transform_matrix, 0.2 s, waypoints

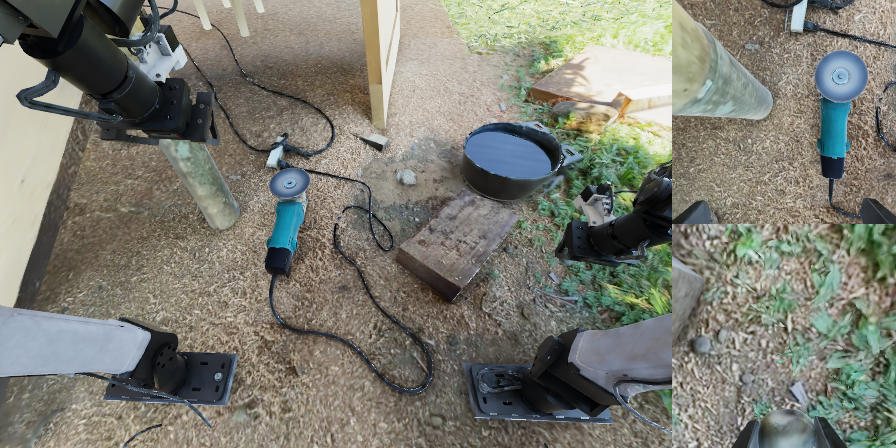R 248 -452 74, 31 -3 -95, -17 -99 -2, 33. L 274 255 334, 47 0 -88, -2 -100 -1, 92. Camera -78 4 586, 61 4 -79, 4 -100 -2
right matrix: 0.935 -0.169 0.313 0.248 -0.167 -0.985 -0.033 -0.452 0.313 -0.022 -0.949 0.074; gripper: 0.033
left matrix: 0.883 -0.018 0.469 0.274 -0.020 -1.000 -0.001 0.255 0.469 -0.009 -0.883 0.334; gripper: 0.092

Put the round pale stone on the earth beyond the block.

right matrix: 0.934 -0.203 0.294 0.242 -0.197 -0.979 -0.052 -0.454 0.298 -0.010 -0.955 0.089; gripper: 0.027
left matrix: 0.883 -0.017 0.469 0.274 -0.019 -1.000 0.000 0.255 0.469 -0.009 -0.883 0.334
